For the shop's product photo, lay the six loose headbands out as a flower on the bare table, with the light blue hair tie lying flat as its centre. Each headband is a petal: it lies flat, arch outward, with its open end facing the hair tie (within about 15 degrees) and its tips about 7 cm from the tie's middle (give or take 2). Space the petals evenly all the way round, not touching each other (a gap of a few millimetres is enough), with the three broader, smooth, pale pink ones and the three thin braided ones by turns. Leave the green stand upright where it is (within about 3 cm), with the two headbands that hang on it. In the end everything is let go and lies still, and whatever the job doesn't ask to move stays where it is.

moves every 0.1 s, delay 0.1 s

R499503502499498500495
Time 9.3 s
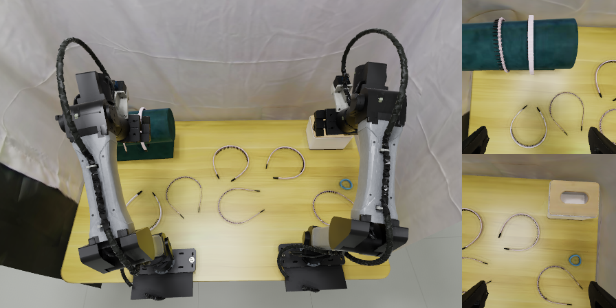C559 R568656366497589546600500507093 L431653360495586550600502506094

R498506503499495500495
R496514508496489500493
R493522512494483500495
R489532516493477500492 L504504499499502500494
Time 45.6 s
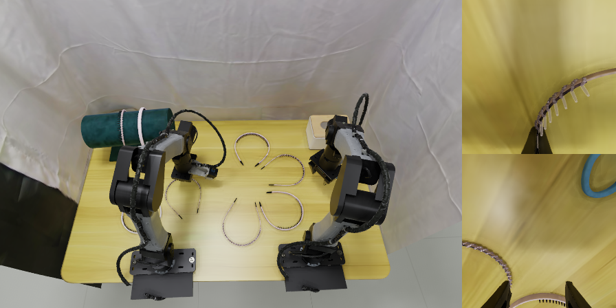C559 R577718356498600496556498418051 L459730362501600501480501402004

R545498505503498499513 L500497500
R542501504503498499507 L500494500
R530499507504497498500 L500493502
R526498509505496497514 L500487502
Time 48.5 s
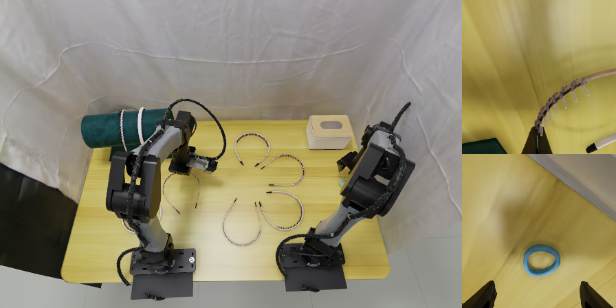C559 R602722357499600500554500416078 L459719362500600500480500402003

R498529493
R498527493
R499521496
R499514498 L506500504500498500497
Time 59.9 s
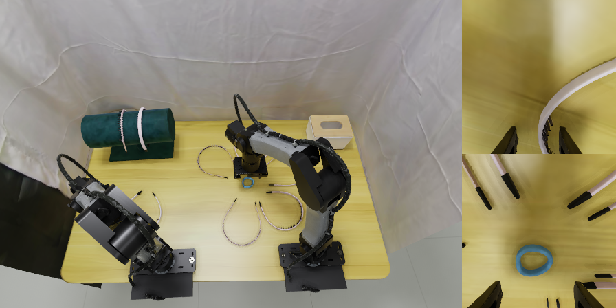C559 R515721358501600497600499506067 L408730321500600500589500545040

R539481498 L500503503
R541485494501500500493 L500503503500501500488
R540486493501498500493 L500503502500501500488
R542485493501498501495 L500503501500501500493
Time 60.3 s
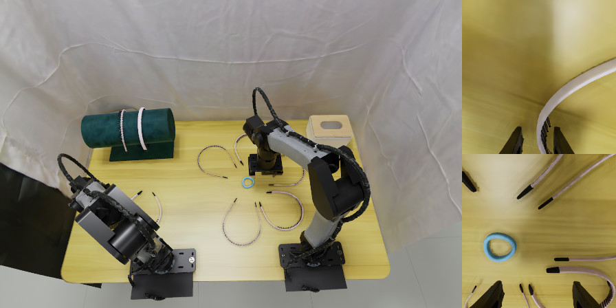C559 R527716357501600497600499503063 L408730321500600500590500544028

R544482494502498501495 L500503500500500500485
R544481494502498501500 L500503500500500500485
R543481493502497501500 L501503499499500499491
R530486494501497501500 L501503498
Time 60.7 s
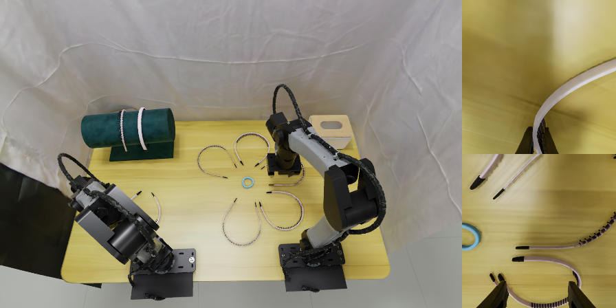C559 R541712356501600498600500502056 L408730322499600501590500544011

R530486493501496501500 L501502499
R533486492500496501500 L501502498
R540483492 L501502499
R530485493 L501502499
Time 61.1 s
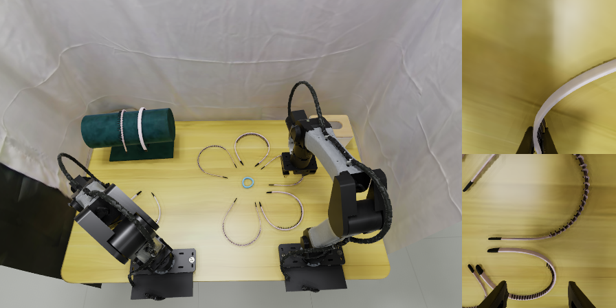C559 R552708354500600497600500503056 L408730322499600501590500544010

R528487493502496501492 L501501499499500500490
R531487494503496501492 L501501499499500500490
R540486495503498501495 L501501498499500499494
R543488494503498501495 L501498498499500499495
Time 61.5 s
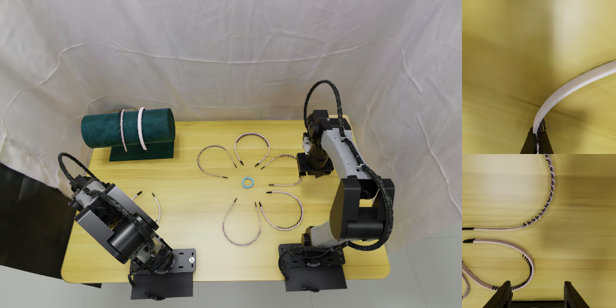C559 R563706352500600496600500502049 L408730322500600500590500544005

R542490495503496501500 L501496498
R538490497504495500500 L500494499
R526490501504495500500 L500494499
R522491503504495500500 L500487499
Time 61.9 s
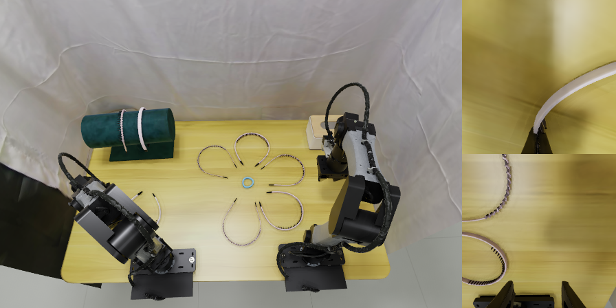C559 R577706349499600495600501501044 L408730322500600500590500544004

R520492503504496500500 L500481499
R521493502504498501500 L499477499
R518494503503498501500 L499476501
R513494505503498500500 L499479500
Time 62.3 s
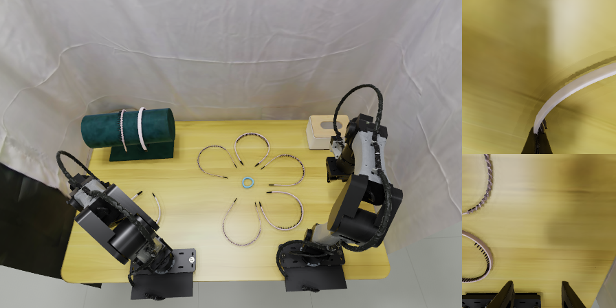C559 R583705348500600496600500503044 L408728321500600499590500544004

R509494506503498500500 L501480499
R508494505503499500500 L500481499
R509494505504500500500 L500480501
R509494505504501500500 L499479501
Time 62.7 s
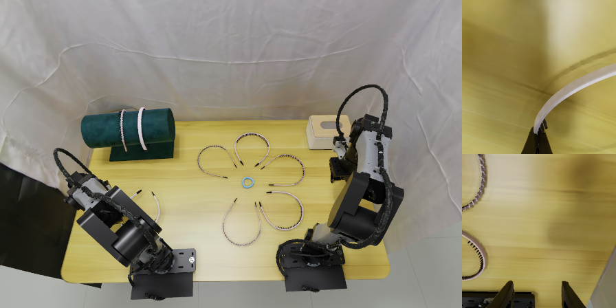C559 R586705347499600496600501506044 L408725321501600499590500543004

R508494505504501500500 L500479501
R507494506504500500500 L500481500
R506494507504500500500 L500484500
R505494507504501500500 L500487500
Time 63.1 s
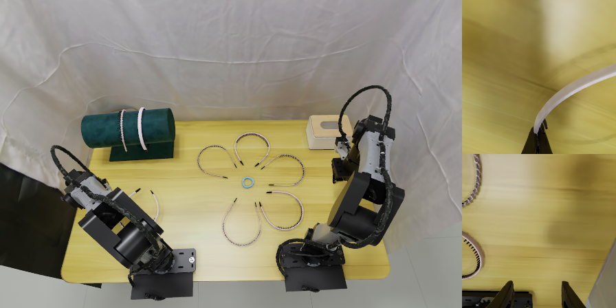C559 R587705347499600496600501506044 L408722321501600499590500543003

R504494507504501500500 L499488500
R504494507504501500500 L498488501
R504494507504501500500 L498490501
R503495506503501500500 L500494501
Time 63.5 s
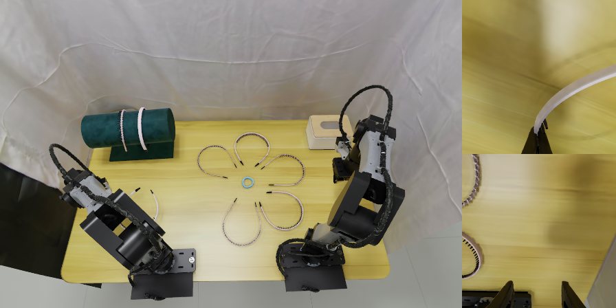C559 R588704347500600496600501506044 L407720322500600499590500543003

R501497504 L502498500
R499499503
R499500502
hold
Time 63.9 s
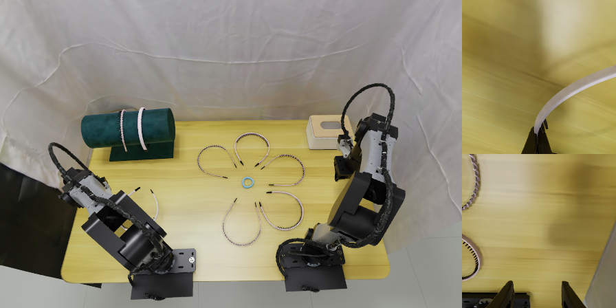C559 R588703348500600498600500505044 L408719321500600499590500543003

hold
hold
hold
L503499503501502501497
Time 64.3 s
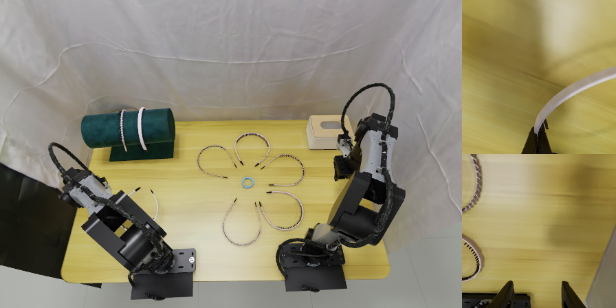C559 R588703349499600498600501505044 L408719321500600499590500543003

L507498505501504501497
L519498511501510501497
L530499516500515500497
L539501517499518499497
L543503515497518498497
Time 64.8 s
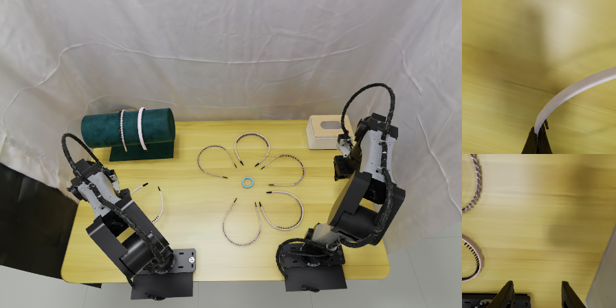C559 R588703349499600498600501505044 L414716328497600503596502526003

L534506506496512497497
L533507506496511498497
L535507507496512498497
L531507506497511498497
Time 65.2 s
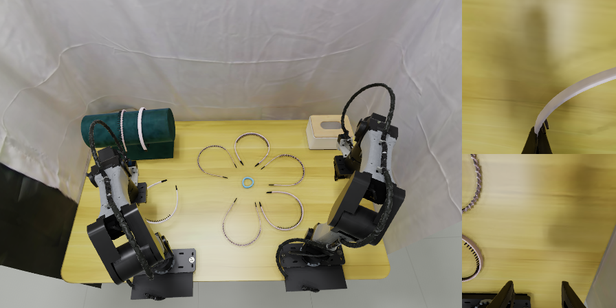C559 R588703349499600499600501505044 L424716333498600503599502510003

L531507507497512498497
L532507510497513499497
L529507509497511499497
L530506513497512499497
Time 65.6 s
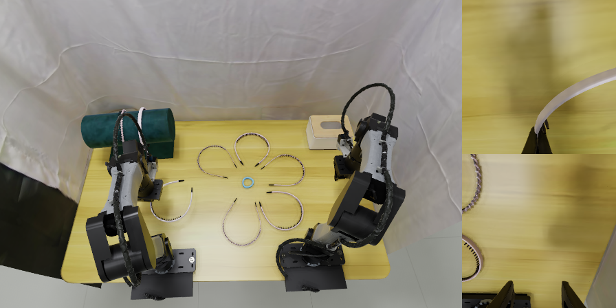C559 R588703349499600499600501505044 L435717337499600502600502491003

L529503518499513500497
L526502517500511500497
L528503518500512500497
L530503519500513500497
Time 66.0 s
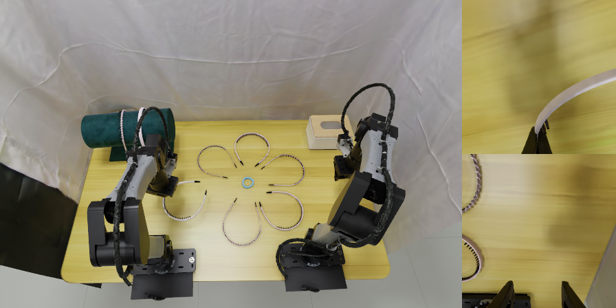C559 R588703349499600499600501505044 L445717341499600500597501474003

L526504518500512500497
L528505519500513500497
L530506520500515500497
L526506517500512500497
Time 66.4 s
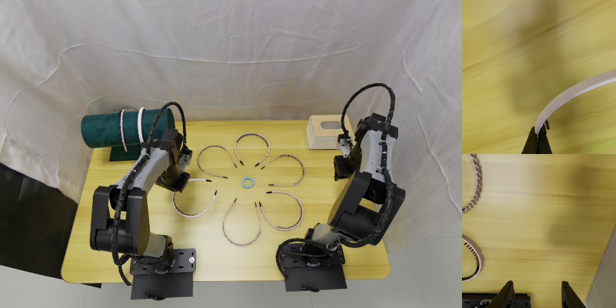C559 R588703349499600499600501505044 L455717347499600500590501457003

L524511516500512499497
L520514513500511499497
L517514512500509500497
L515517510500508499497
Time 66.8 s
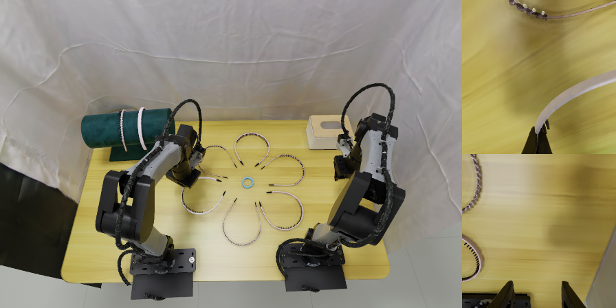C559 R588703349499600499600501505044 L461719351499600500585501448003

L510517508501505499497
L508519507501504499497
L507516504500503500497
L504517500
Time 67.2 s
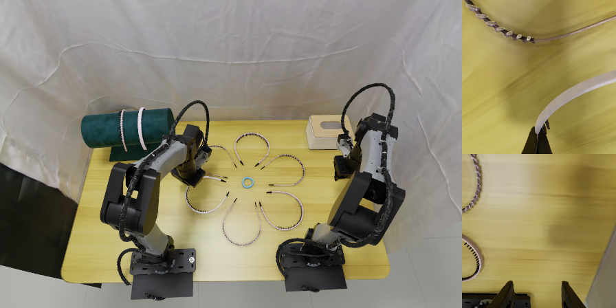C559 R588703349499600499600501505044 L464722354499600502583501444003

L502518497
L500519496
L500518495
L500518494
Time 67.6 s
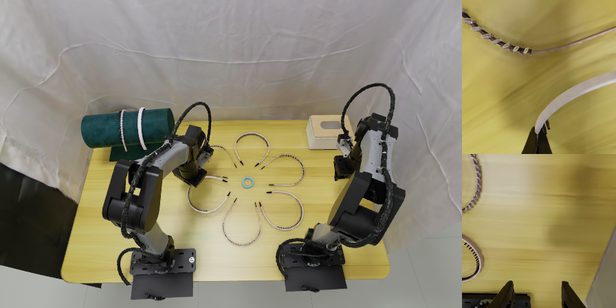C559 R588703349499600499600501505044 L465725355500600503582502443003

L500517494
L499517494
L499515494
L499513494
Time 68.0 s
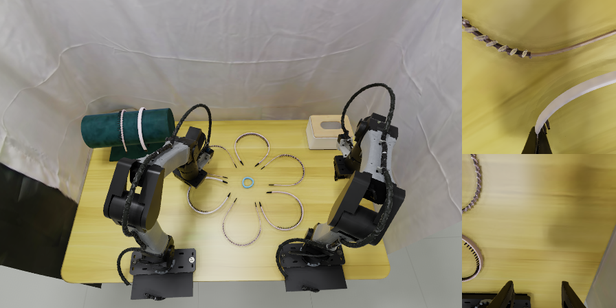C559 R588703349499600499600501505044 L465726355500600503582502443003

L499512493
L499512493497501500497
L499510493497501500497
L500505497
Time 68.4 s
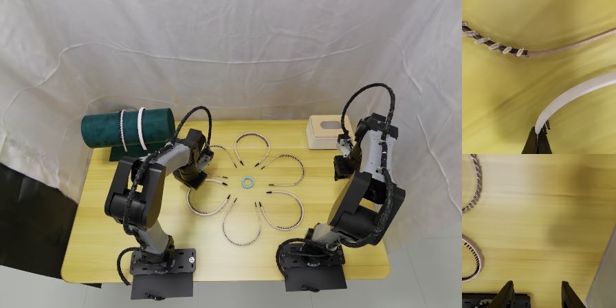C559 R588703349499600499600501505044 L465729354499600501582501443003

hold
hold
hold
hold
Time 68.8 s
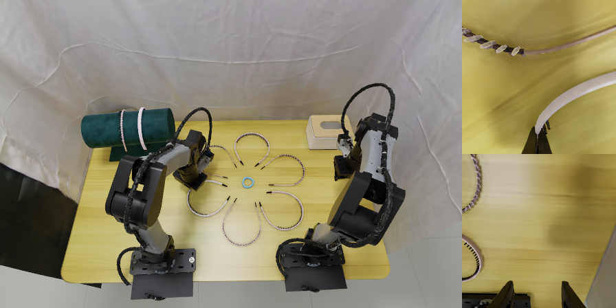C559 R588703349499600499600501505044 L465730353499600501582501442003

hold
L501500498500498500497
L501499498500496500497
L501499497500494500497
L502498498500493500497
L502499498500494500497
L502499499500496500497
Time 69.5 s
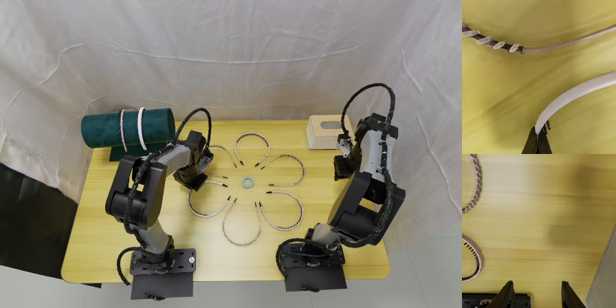C559 R588703349499600499600501505044 L465730353499600500583501445003

L501498499500497500524
L500498499501498500524
L500492499501498500518
L500485499
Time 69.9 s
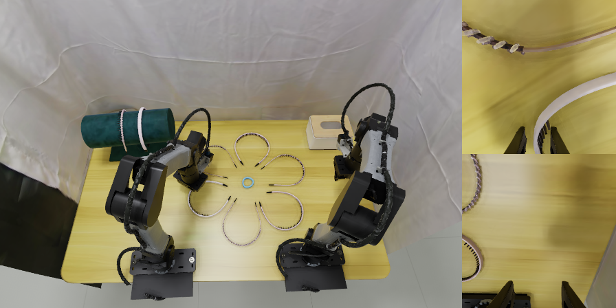C559 R588703349499600499600501505044 L466730353500600500584500446025

L500473500
L501461501
L499458502502497500500
L495461499501495500500
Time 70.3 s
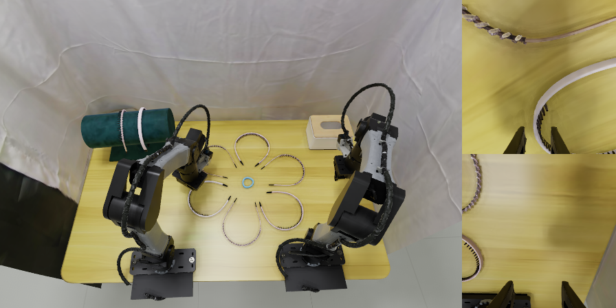C559 R588703349499600499600501505044 L466724353500600500585500447026

L484471489499489501500
L476477484499484501500
L469478482500479500506
L466479479500477500506
